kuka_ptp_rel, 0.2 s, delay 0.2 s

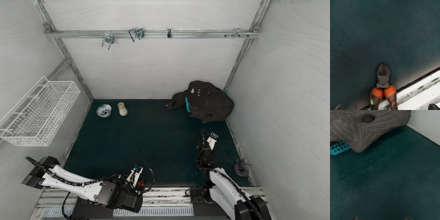R joints 14 50 11 8 34 30, 276 -325 105, 82 -37 -43, -47 -87 -16, 41. L joints -104 65 39 -51 -36 -73, 51 82 99, 53 -30 -79, -45 -89 4, 83. Camera -129 -54 883, 65 -1 -76, -1 -100 0

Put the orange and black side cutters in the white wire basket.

R: PTP_REL {A1 -1.04, A2 2.31, A3 -0.67, A4 0.12, A5 4.94, A6 6.55}
L: PTP_REL {A1 0.26, A2 0.10, A3 -0.14, A4 0.07, A5 -0.20, A6 0.43}
L: GRIP(83.8)
